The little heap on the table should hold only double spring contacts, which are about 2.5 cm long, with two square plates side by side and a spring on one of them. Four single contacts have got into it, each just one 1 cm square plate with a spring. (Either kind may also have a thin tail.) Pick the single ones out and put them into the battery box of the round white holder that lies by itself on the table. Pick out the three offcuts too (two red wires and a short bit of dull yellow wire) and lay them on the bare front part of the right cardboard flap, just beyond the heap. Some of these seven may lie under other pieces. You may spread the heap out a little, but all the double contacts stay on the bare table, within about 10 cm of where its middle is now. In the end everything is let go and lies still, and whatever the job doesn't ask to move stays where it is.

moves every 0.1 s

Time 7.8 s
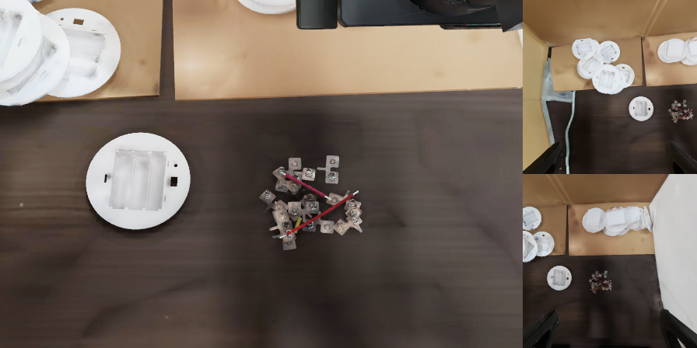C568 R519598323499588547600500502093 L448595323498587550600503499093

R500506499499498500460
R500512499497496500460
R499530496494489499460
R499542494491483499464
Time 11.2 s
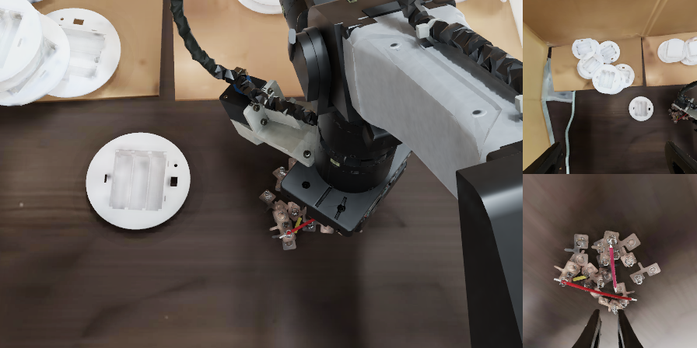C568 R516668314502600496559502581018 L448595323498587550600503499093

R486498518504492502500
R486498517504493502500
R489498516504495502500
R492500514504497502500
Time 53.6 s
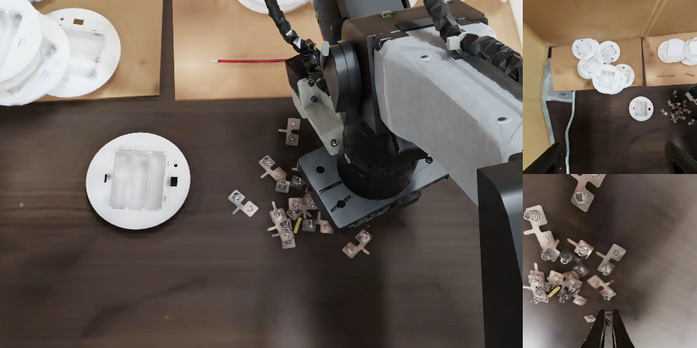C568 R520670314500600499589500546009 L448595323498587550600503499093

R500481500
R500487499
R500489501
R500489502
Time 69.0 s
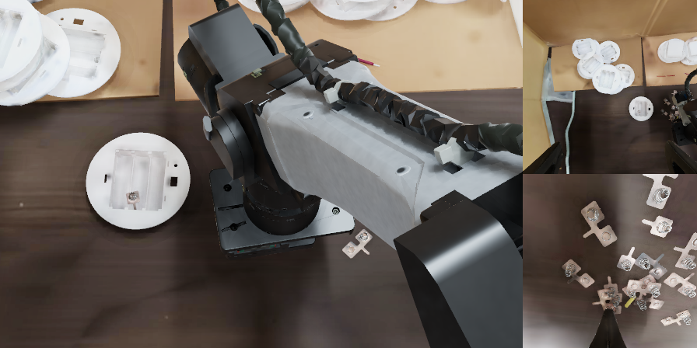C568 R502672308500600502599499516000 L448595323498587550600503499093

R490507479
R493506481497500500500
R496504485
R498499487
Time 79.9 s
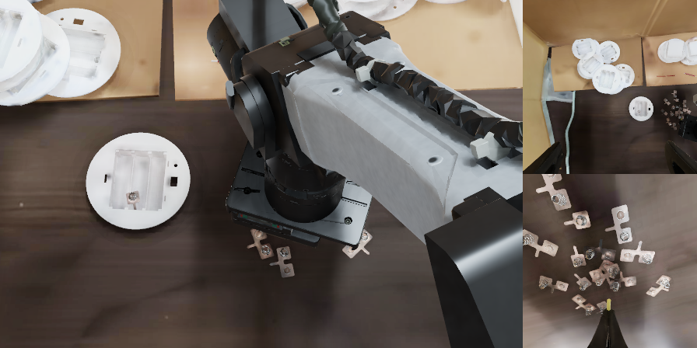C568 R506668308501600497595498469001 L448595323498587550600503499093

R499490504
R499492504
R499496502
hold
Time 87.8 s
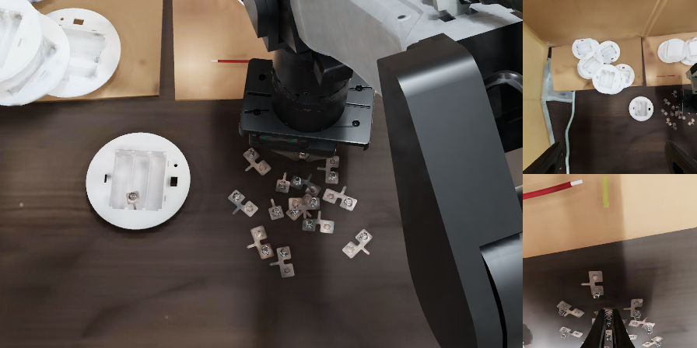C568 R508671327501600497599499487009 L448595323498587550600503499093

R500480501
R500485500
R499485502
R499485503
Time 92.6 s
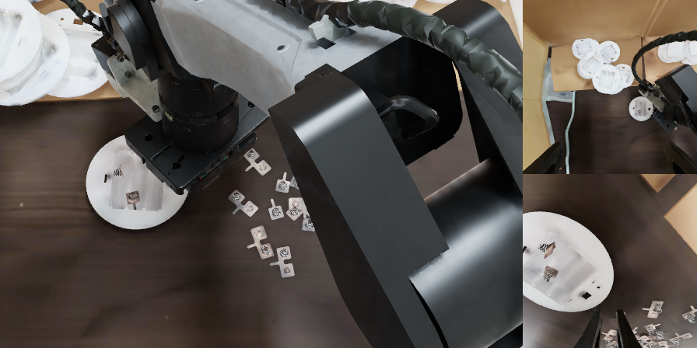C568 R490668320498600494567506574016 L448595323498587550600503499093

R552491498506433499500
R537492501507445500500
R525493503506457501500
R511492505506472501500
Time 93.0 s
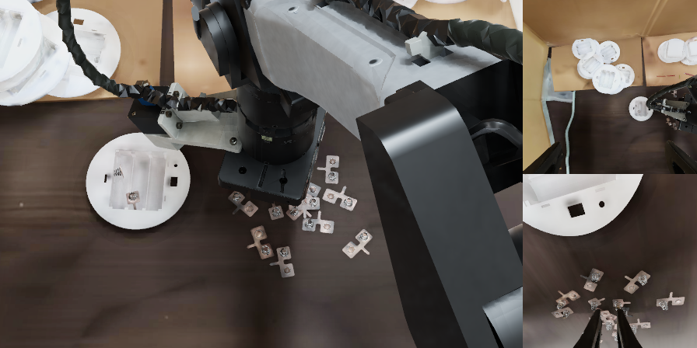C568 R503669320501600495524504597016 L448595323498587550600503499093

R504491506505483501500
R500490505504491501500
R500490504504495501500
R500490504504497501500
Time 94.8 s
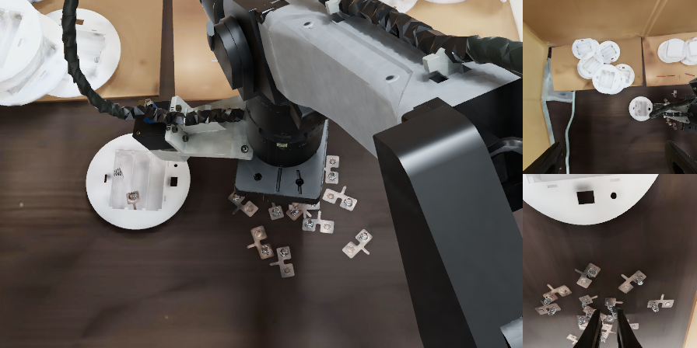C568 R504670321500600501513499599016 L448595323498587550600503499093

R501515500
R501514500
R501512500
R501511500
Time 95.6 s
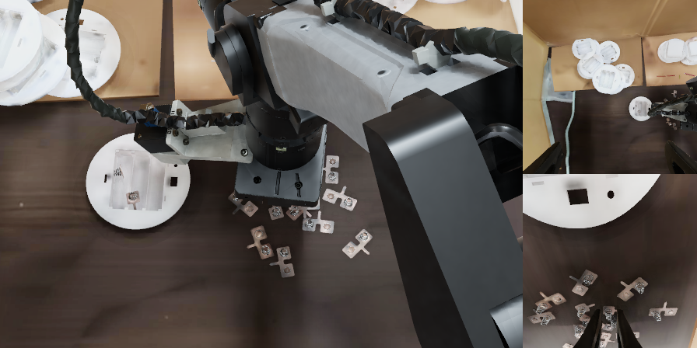C568 R504672321500600501513499599016 L448595323498587550600503499093

R501508499
R501504499
hold
hold
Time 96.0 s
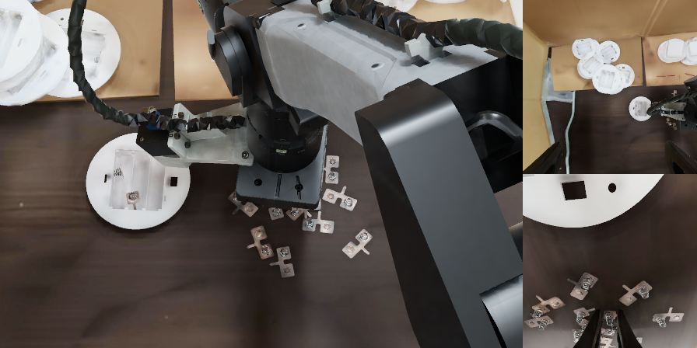C568 R504673321500600500513500599016 L448595323498587550600503499093

R500502500500501500491
R499503499500501500491
R499499498
R500495498
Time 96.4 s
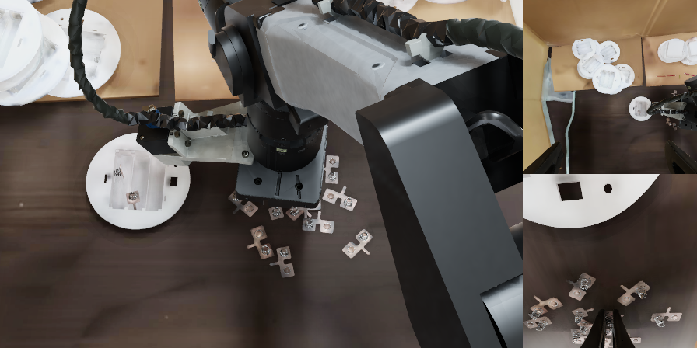C568 R504673321500600501513499599009 L448595323498587550600503499093

R500482498
R500469498
R499470499
R498473502
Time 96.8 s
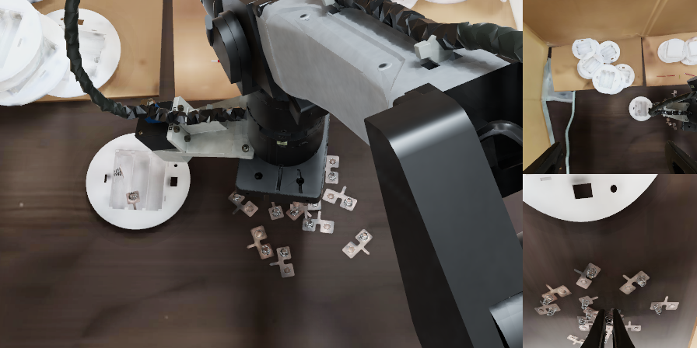C568 R504669321501600499514501599009 L448595323498587550600503499093

R498482501
R499487500
R498487502
R498488503
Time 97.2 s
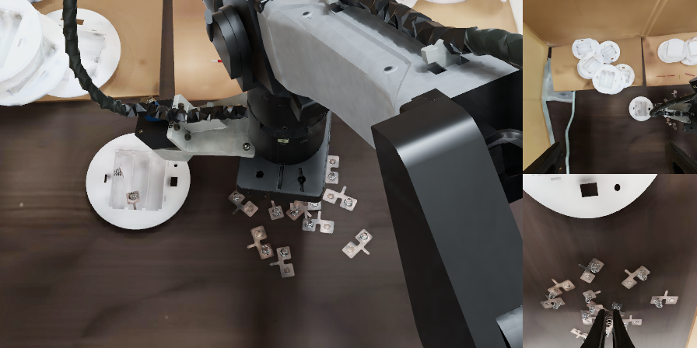C568 R504668320501600498514502599009 L448595323498587550600503499093

R497488503
R498491503
R499496501
hold
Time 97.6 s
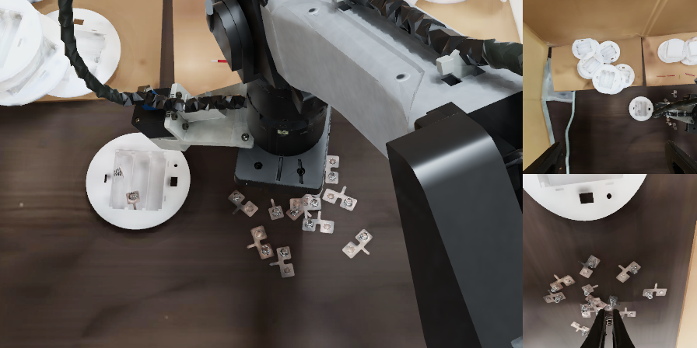C568 R504665321500600500514500599009 L448595323498587550600503499093

hold
hold
R489501499499507500500
R479500499500513500500
R457500499500528500500
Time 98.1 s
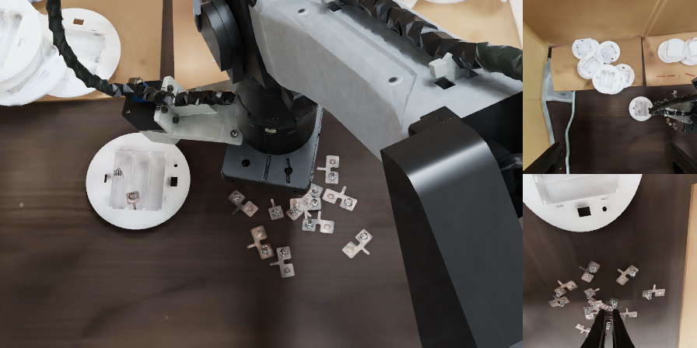C568 R500664321500600501521499598009 L448595323498587550600503499093

R440503498499540500500
R436509496497547500500
R441513495497551500500
R463516495497541499500
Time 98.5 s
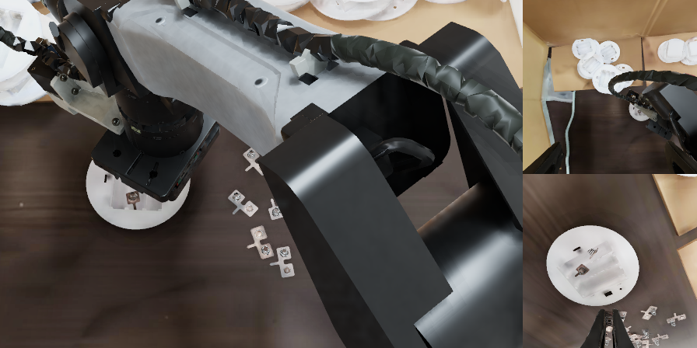C568 R481664320499600502551499586009 L448595323498587550600503499093

R480517497497529499500
R493516498497518499500
R498514501498510499500
R498511502499505499508
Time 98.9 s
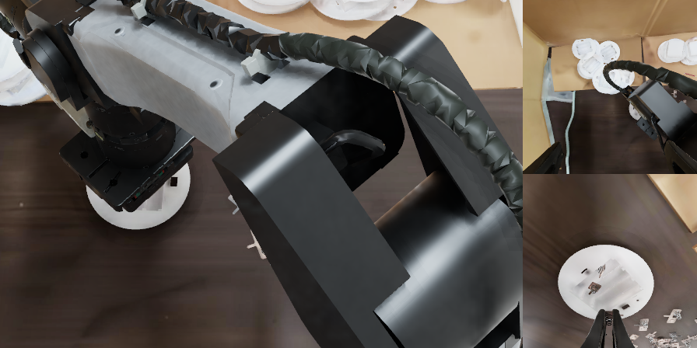C568 R476666318500600500570500572010 L448595323498587550600503499093

R497510502499503500508
R497510502499501500506
R498510502
R498510502
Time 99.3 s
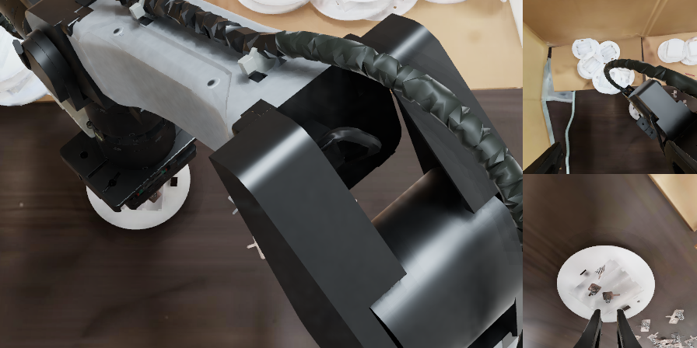C568 R476667318501600500571500571016 L448595323498587550600503499093

R497508502
R497504502
R498501502
R499500502
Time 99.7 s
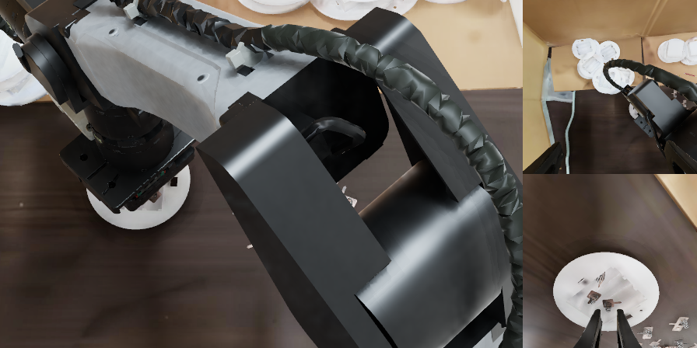C568 R476669319501600499571500571016 L448595323498587550600503499093

hold
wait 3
R500496500
R500492500
R501489499
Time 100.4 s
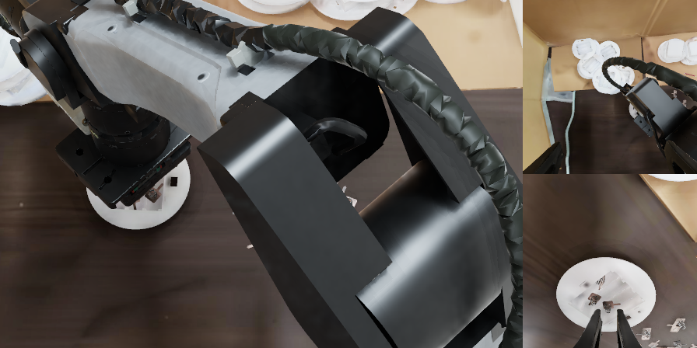C568 R475668320499600500571500571016 L448595323498587550600503499093

R503488497
R511491494499492498500
R519492493499484499500
R537494490500465499500
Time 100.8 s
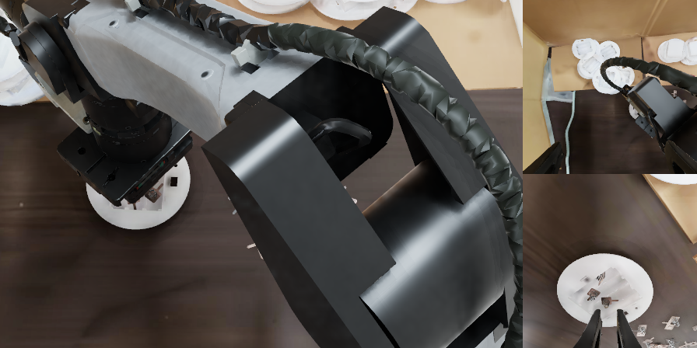C568 R476667320500600500567500574016 L448595323498587550600503499093

R554495486500448499500
R562495485501435500500
R560496488502427502500
R546498491502436502500
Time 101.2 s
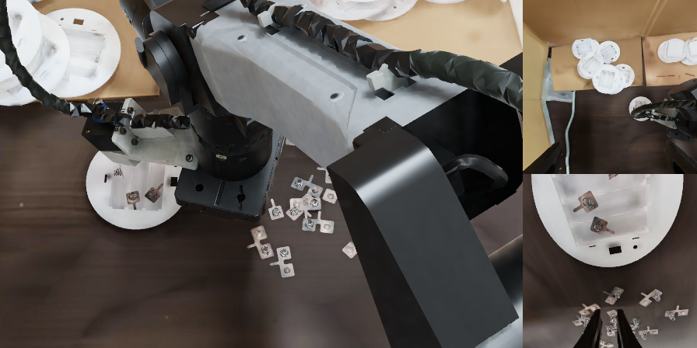C568 R497667316501600498517502599016 L448595323498587550600503499093

R533499493502446501500
R517499496502464501500
R509499495501477500500
R505498496501487500500
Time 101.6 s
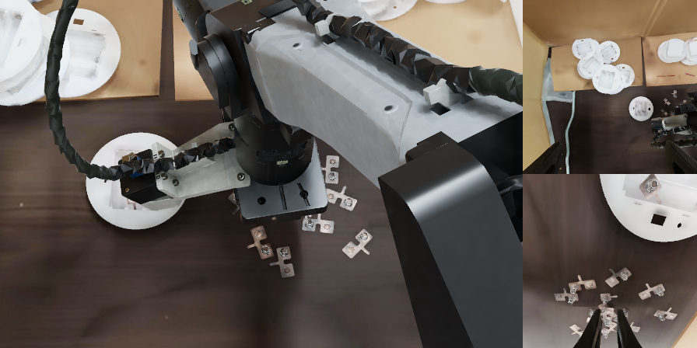C568 R502667316500600499483501598016 L448595323498587550600503499093

R505498495501493500500
R505498494500496500500
R505498494
R504498495
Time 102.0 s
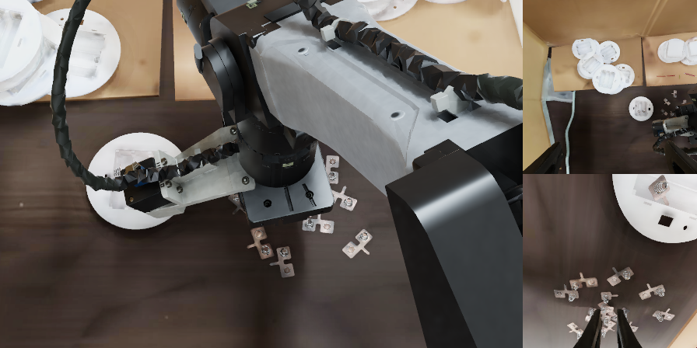C568 R502667316499600500478500598016 L448595323498587550600503499093

R503499496
R503500496
R502500497
R502500498
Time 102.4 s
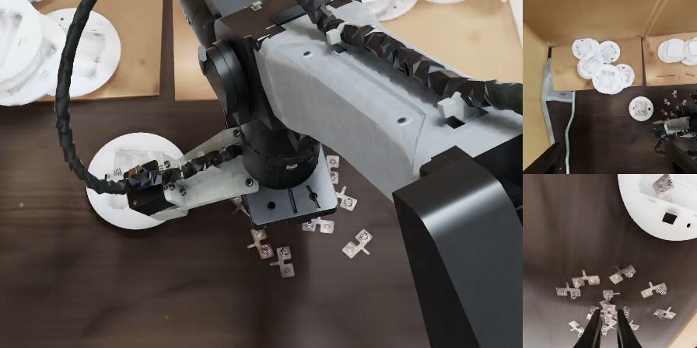C568 R503667316499600500477500597016 L448595323498587550600503499093

R501500498
hold
hold
hold
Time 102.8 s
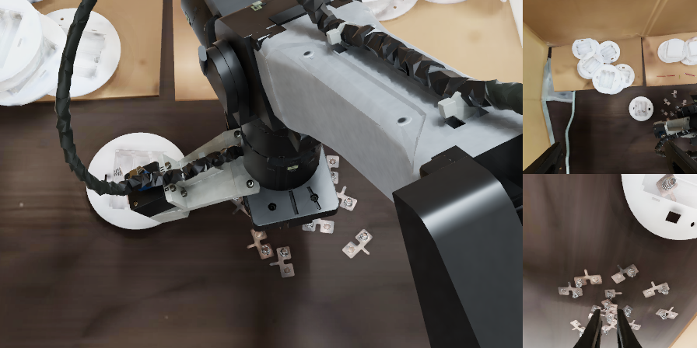C568 R503667315500600499477501597016 L448595323498587550600503499093

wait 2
R500505500500499500500
R500510500501498500500
R500513501501497500500
R499511504501497500500
R498510507502497500500
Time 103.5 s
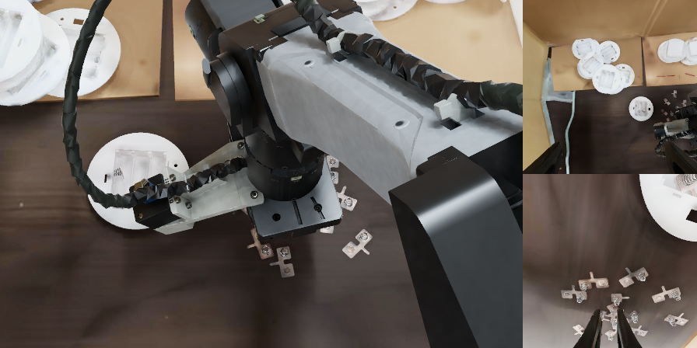C568 R503669314500600499476501597016 L448595323498587550600503499093

R498511506
R499514505
R499514503
R499514503
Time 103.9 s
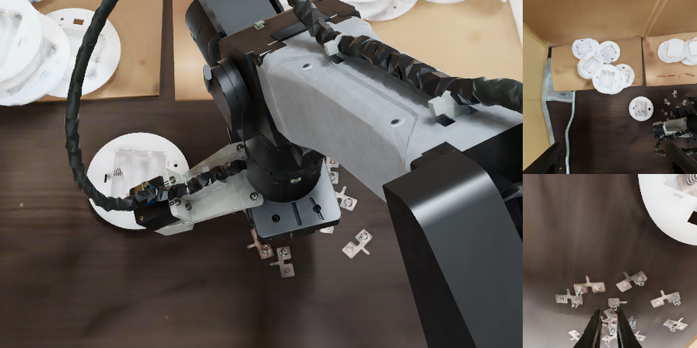C568 R503670314499600500475500597016 L448595323498587550600503499093

R499514504
R499512504
R499510503
R499508503
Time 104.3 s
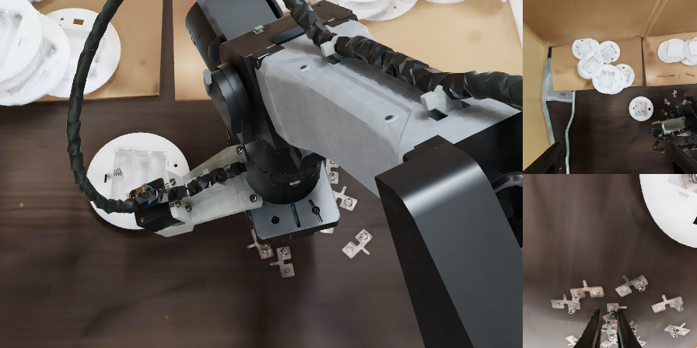C568 R503672315499600500475500597016 L448595323498587550600503499093

R499508502
R499508502
R500508502
R500506502
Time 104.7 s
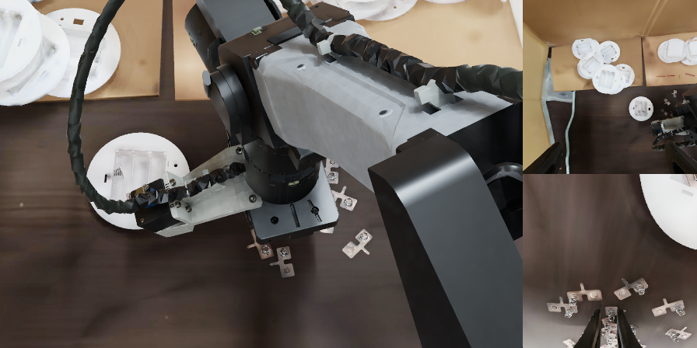C568 R503673315500600500475500597016 L448595323498587550600503499093

R499503501
hold
hold
R500502500500500500491
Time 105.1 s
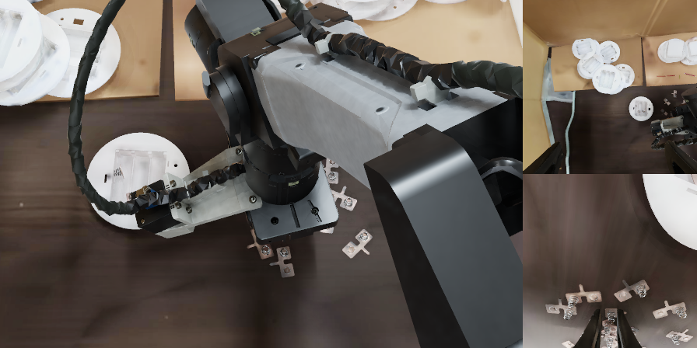C568 R503673315500600500475500597014 L448595323498587550600503499093

R500502500500500500491
R501498498
R501495498
R501482497
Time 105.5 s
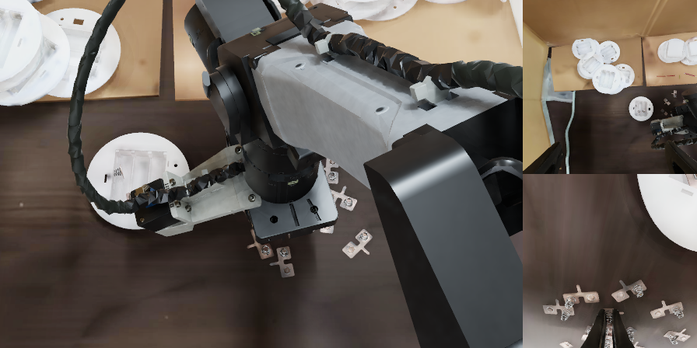C568 R503673315500600500475500597009 L448595323498587550600503499093

R501469498
R500470498
R498474502
R500484499
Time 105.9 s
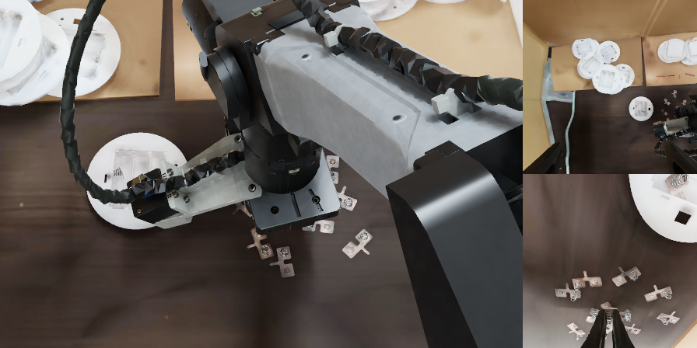C568 R503668315500600499475501597009 L448595323498587550600503499093

R500490498
R499490500
R499490501
R499490502
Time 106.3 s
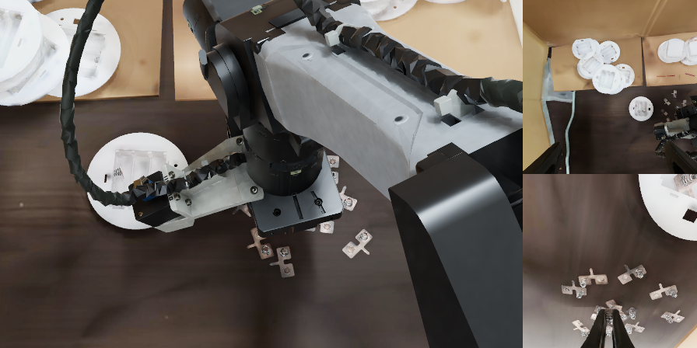C568 R504667314501600498475502597009 L448595323498587550600503499093

R499492503
R499496502
hold
hold
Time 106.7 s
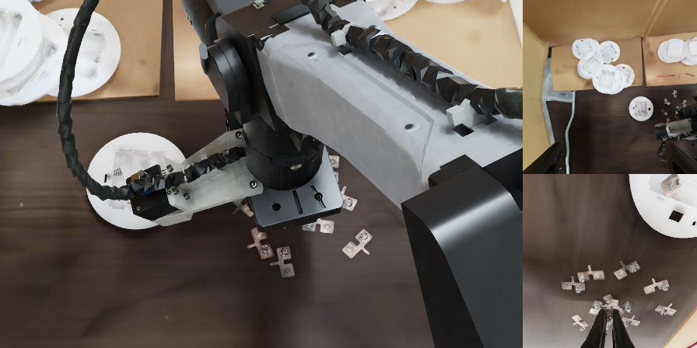C568 R503665315500600500475500597009 L448595323498587550600503499093

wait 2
R493500502500507500500
R487500505500513500500
R471499511500531500500
R457503514499546500500
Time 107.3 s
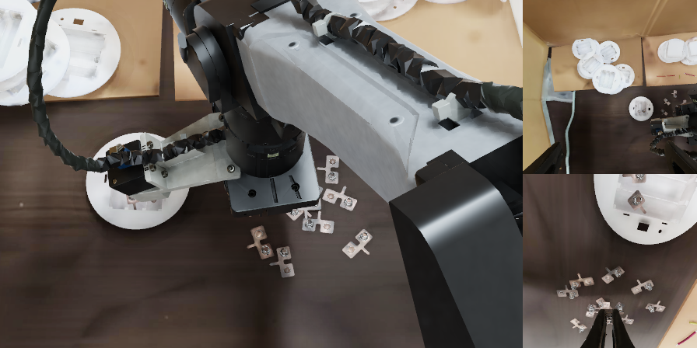C568 R498663318499600502489498599009 L448595323498587550600503499093

R447506515498560500500
R445507515497569500500
R452509513497567499500
R459511511497562499500
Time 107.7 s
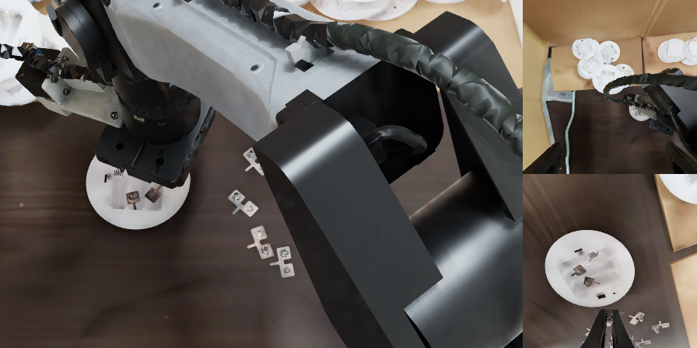C568 R481663323499600502538498593009 L448595323498587550600503499093

R476515504496545499500
R488517500497531499500
R497516498497518498500
R498515499498511499500
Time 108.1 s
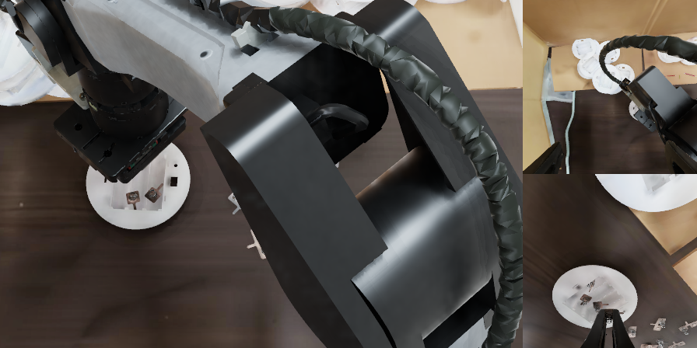C568 R475665324500600501568499574009 L448595323498587550600503499093

R498513499498506499508
R497512499499503499508
R497511499499502500506
R497511499
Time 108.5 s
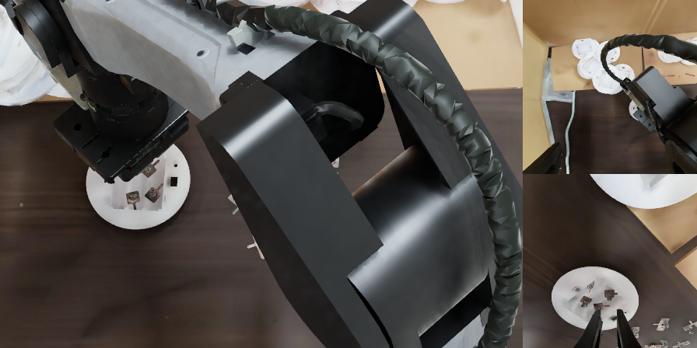C568 R475666324500600501571499571016 L448595323498587550600503499093

R498511499
R497511499
R498510499
R498507499
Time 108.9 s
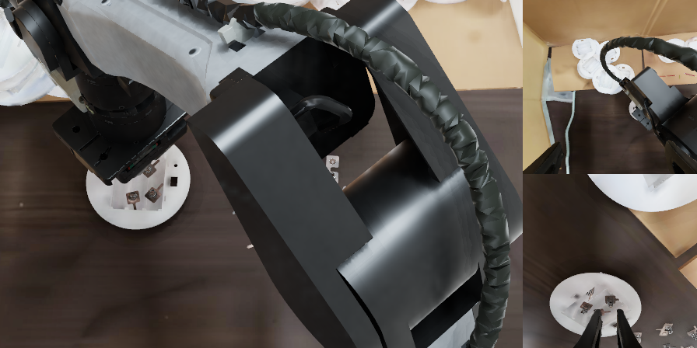C568 R474668324500600500571500570016 L448595323498587550600503499093

R500504499
R501502499
R501501499
hold
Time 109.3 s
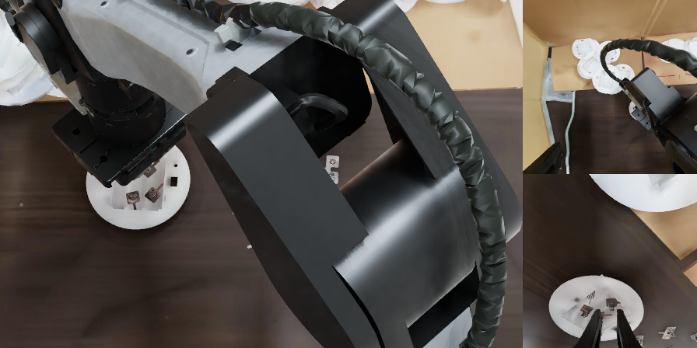C568 R474669324500600500571500570016 L448595323498587550600503499093

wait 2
R501492499
R501484500
R503467500500501499500
R504450501500503500500
R523435504502513501534
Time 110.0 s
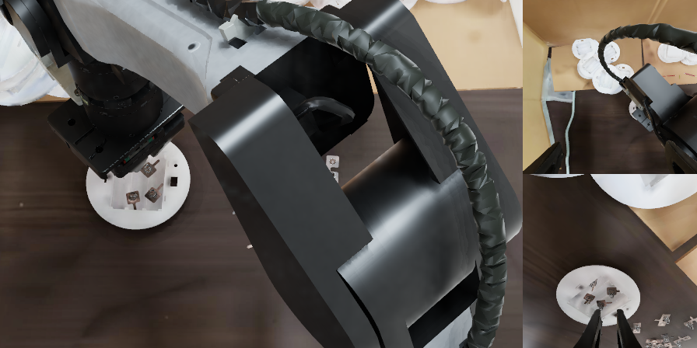C568 R474663324501600498572500569025 L448595323498587550600503499093

R544426503502523501534
R566426502501533500517
R576429504501539500500
R564447500500534499500
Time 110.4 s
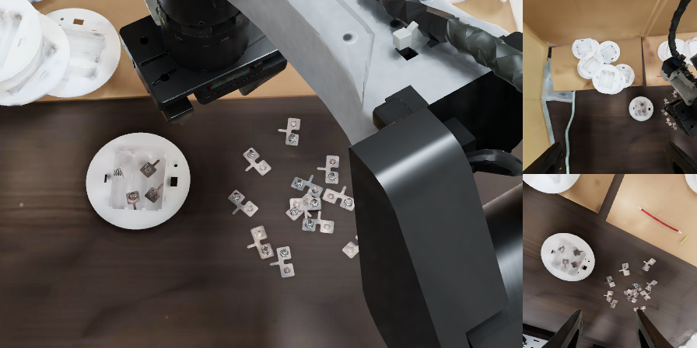C568 R489646327500600500588500547050 L448595323498587550600503499093

R548461496499526499500
R526475494499515499500
R512482495500507499500
R505484497502503500500
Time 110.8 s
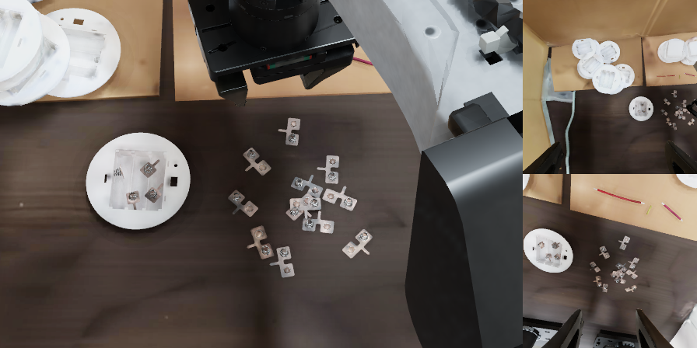C568 R501640326501600496596500527050 L448595323498587550600503499093

R503484499503502501500
R503484500504501501500
R503484500504501501500
R502486500504501501500
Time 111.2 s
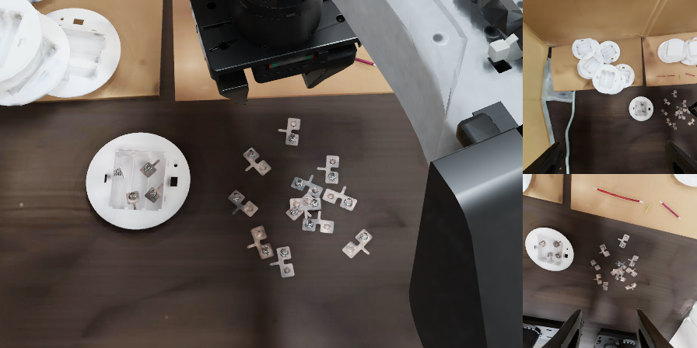C568 R501638326501600498597500526050 L448595323498587550600503499093

R501490501
R501496500
hold
R501502500
